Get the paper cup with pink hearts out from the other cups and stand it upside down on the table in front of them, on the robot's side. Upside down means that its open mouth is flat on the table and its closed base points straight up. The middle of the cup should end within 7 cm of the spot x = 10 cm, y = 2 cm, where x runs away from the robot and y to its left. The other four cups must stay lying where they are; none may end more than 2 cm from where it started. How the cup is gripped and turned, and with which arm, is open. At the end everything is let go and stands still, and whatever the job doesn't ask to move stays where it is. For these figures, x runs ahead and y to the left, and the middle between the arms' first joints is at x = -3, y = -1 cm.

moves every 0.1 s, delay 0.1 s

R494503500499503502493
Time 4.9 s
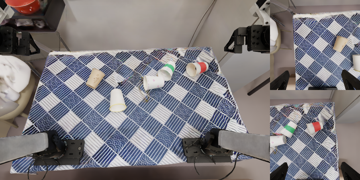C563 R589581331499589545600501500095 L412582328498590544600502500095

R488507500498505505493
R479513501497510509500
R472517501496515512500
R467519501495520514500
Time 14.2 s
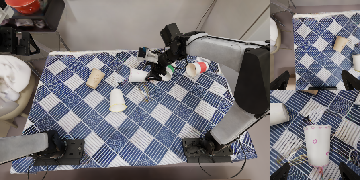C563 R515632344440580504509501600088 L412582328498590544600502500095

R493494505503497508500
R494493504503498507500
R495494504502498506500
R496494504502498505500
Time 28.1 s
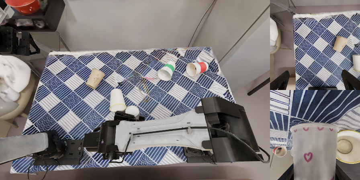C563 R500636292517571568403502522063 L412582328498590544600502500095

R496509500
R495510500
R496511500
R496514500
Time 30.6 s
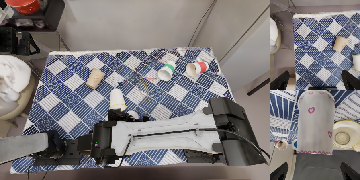C563 R499625290518569570402505521094 L412582328498590544600502500095

R500472495499501503500
R501481497499501503500
R502487497499501503500
R501490497499501503500
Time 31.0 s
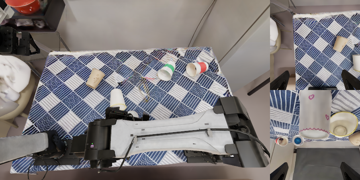C563 R499619290518569570402505521094 L412582328498590544600502500095

R500490497499501504500
R499491497499501505500
R498491497499501505500
R498491497499501505500
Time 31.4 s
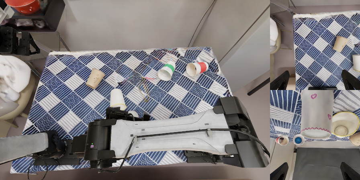C563 R499618290519569570402506521094 L412582328498590544600502500095

R498491497499501505500
R498491498499501505500
R498491498499502505500
R499491498499501505500
R499493498499501504500
R500494498499501503500
R499495498499501503500
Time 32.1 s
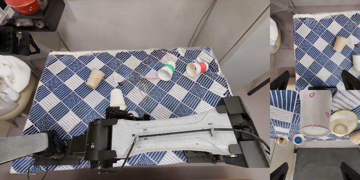C563 R499617290518569570402504521094 L412582328498590544600502500095

R499495498499501503500
R499495498499501503500
R499496498499501503500
R499496498499501503500
R499496498
R499496498
R499496498
R499496498
R499496498
R500496498
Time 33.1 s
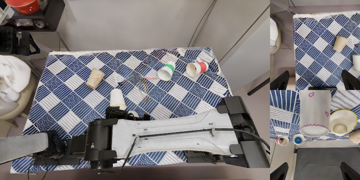C563 R499617289517570570402503522094 L412582328498590544600502500095

R500498498
hold
hold
hold
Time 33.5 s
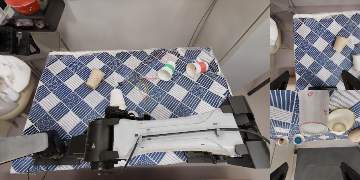C563 R498616289516570569402501522094 L412582328498590544600502500095

hold
hold
hold
hold
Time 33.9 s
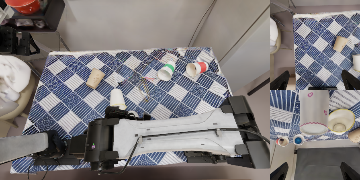C563 R498616289516570569402501522094 L412582328498590544600502500095

hold
hold
hold
hold
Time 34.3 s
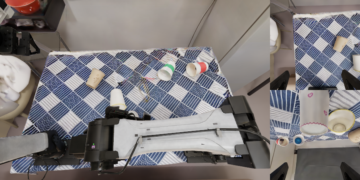C563 R498616289516570569402501522094 L412582328498590544600502500095

hold
hold
hold
hold
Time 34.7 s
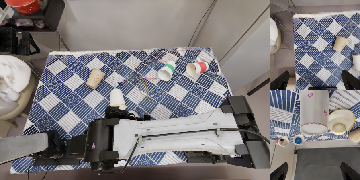C563 R498616289516570569402501522094 L412582328498590544600502500095

done
